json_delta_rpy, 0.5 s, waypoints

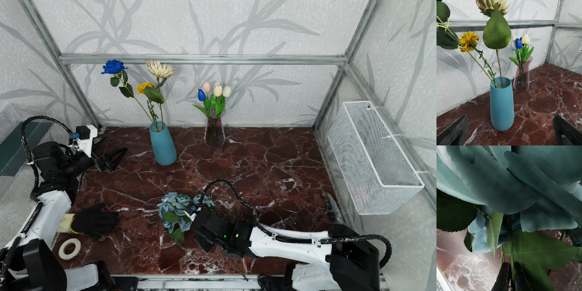R 166 -2 105, 43 48 -76, 76 -66 2, 3. L 378 282 299, 76 -64 -10, -65 -76 2, 95. Camera -115 -63 885, 64 0 -77, 0 -100 0

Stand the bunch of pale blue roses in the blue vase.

{"right": {"position": {"x": 0.8, "y": 5.3, "z": 10.4}, "rotation": {"roll": 2.2, "pitch": -0.7, "yaw": 0.2}, "grip": 0.00}, "left": {"position": {"x": -0.9, "y": -0.5, "z": -0.3}, "rotation": {"roll": 0.1, "pitch": 0.0, "yaw": -0.4}}}
